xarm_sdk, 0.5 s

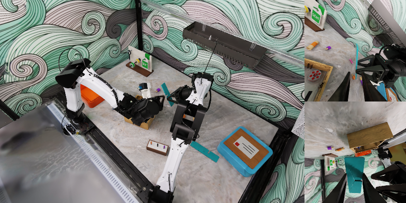R 391 -27 154, -26 76 -59, -96 -17 21, 35. L 332 -8 183, 96 15 -23, 26 -74 62, 29. Camera -96 -360 821, 46 44 -77, 69 -72 0
right.set_servo_cartesian([391.4, -26.7, 154.4, 160.7, 50.9, -95.1])
right.set_gripper_position(315)
left.set_servo_cartesian([332.0, -7.8, 183.4, 110.1, -48.3, 83.4])
left.set_gripper_position(258)

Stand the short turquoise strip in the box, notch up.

right.set_gripper_position(224)
left.set_servo_cartesian([335.3, -4.7, 189.6, 109.7, -50.1, 85.2])
left.set_gripper_position(253)
